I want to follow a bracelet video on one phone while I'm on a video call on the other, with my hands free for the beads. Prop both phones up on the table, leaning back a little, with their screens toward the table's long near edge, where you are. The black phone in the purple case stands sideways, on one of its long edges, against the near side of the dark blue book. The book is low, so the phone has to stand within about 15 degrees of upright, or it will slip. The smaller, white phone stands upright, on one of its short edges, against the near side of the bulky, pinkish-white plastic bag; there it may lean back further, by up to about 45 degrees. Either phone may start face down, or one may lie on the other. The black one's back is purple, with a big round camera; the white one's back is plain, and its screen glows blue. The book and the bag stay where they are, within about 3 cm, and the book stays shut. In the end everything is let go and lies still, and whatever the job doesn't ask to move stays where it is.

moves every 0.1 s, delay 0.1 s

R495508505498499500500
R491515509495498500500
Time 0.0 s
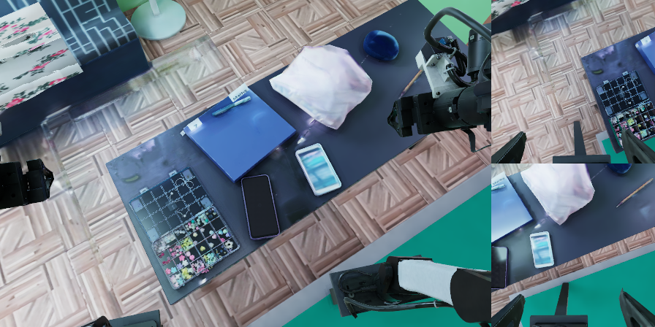C567 R587642331493589545598499517092 L414641302494588547599498516092

R484527514492497500500
R480536517489497501500
R474544516487497500500
R470549515486497499500
R466554511485496498500
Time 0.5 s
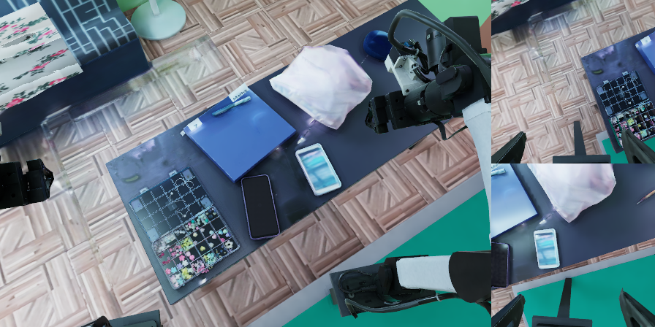C567 R581652336490593535597502523092 L414641302494588547599498516092

R466557507485497497500
R466558501485497495500
R466558497485497494500
R469555493487497494500
R473553491488498493500
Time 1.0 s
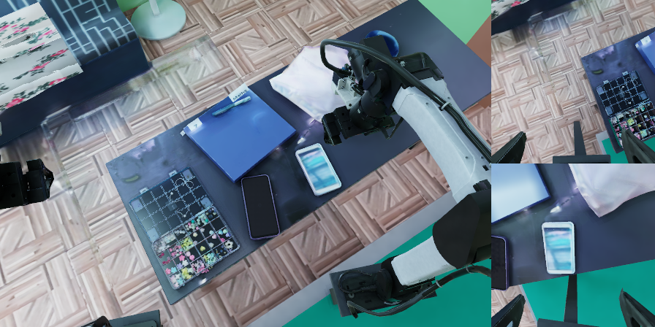C567 R564678339493599512595503532092 L414641302494588547599498516092

R480548489490499494500
R484545490492499494500
R491540492495500495500
R496537494497500497500
R500530495498501498500
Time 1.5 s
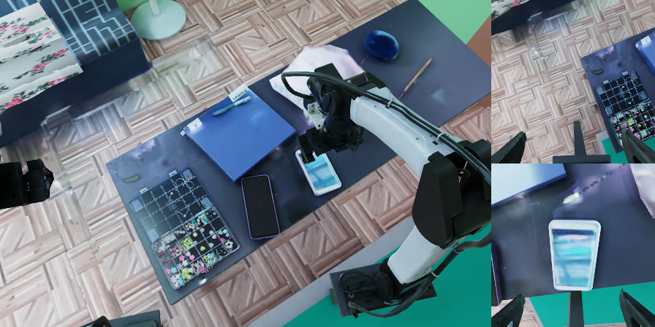C567 R556695337498600501593501536092 L414641302494588547599498516092

R501526495498501498500
R500517496
R500510496
R500506497
R500505497
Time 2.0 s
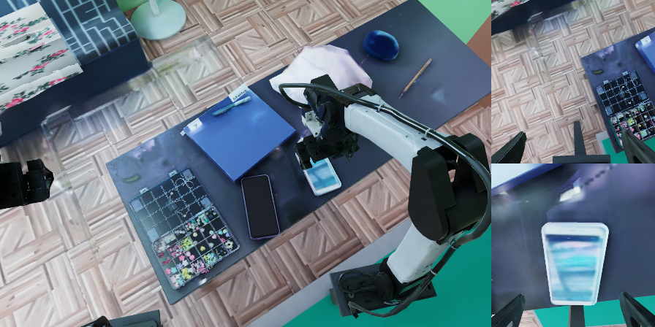C567 R556703336499600500594501535092 L414641302494588547599498516092

R500505497
R500504497
R499504498
R499503499
R500502499
hold
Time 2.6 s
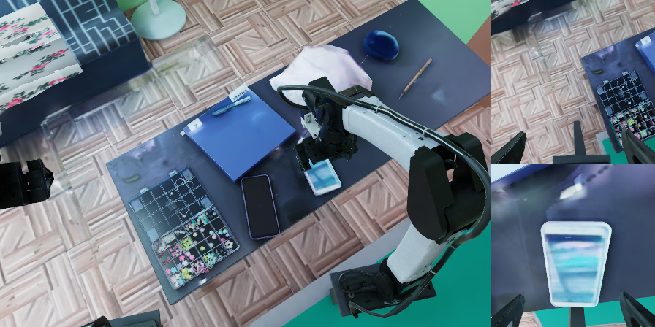C567 R556704335500600500594500535092 L414641302494588547599498516092

hold
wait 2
R502507499
R503515498
R504516497
R503513497
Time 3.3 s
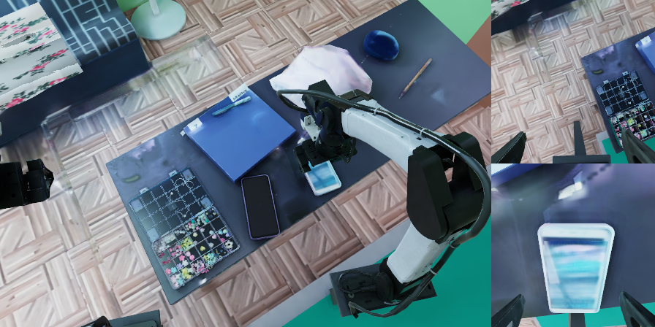C567 R556707335500600500594500535092 L414641302494588547599498516092

R502510499
R502508500
R502508500
R502508500
R502507500
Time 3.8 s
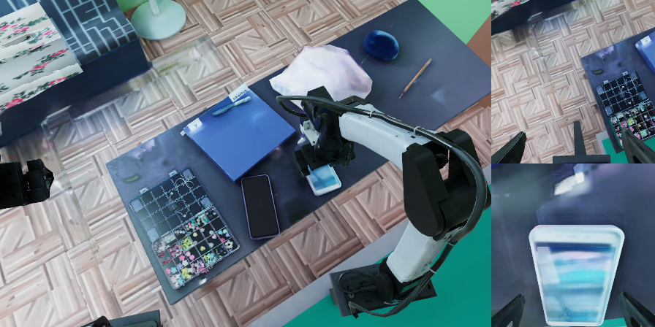C567 R556711335500600500594500535092 L414641302494588547599498516092

R502507500
R502507500
R502507500
R502506500
R502505500
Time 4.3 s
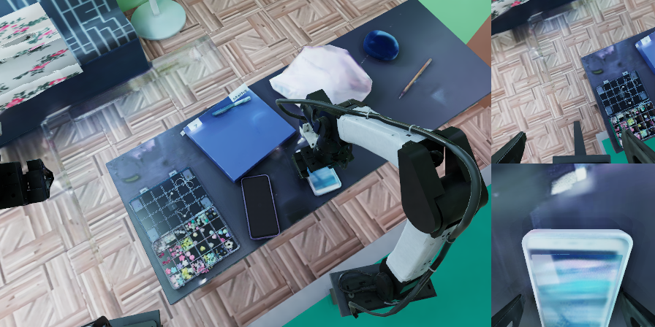C567 R556714334500600500594500535092 L414641302494588547599498516092

R502503500
R502502500
R502502500
R502502500
R502502500
R502502500
R502502500
R502502500
R502502500499501500460
R502502500499501500460
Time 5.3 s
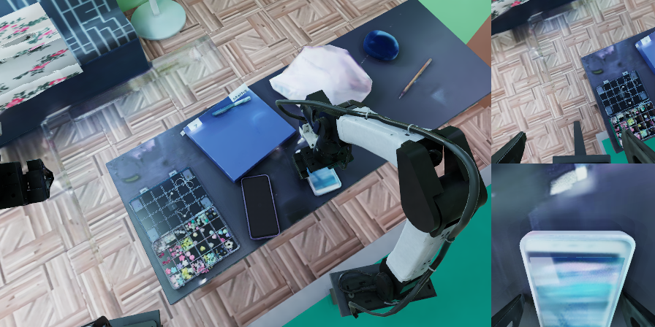C567 R557715335501600500594499535083 L414641302494588547599498516092

R501502499499501501460
R501502499499501501460
R500502499499500501460
R500502499
R499502498
R499502498
R499502498
R499497498
R499493498
R499487499
R498480500
R498472502
